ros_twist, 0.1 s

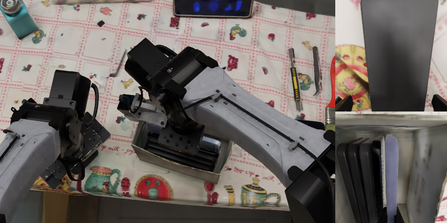R 245 7 88, 1 -2 -100, 95 -30 1, 8. L 223 225 23, 8 13 -99, 72 -69 -3, 94. Camera 2 -2 861, 35 5 -94, 2 -100 -5

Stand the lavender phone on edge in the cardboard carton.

right_twist: {linear: {x: -0.007, y: -0.006, z: -0.013}, angular: {x: 0.01, y: -0.04, z: 0.04}}
right_gripper: {position: 0.000}
left_twist: {linear: {x: 0.003, y: 0.004, z: -0.019}, angular: {x: 0.00, y: 0.00, z: 0.00}}
left_gripper: {position: 0.084}
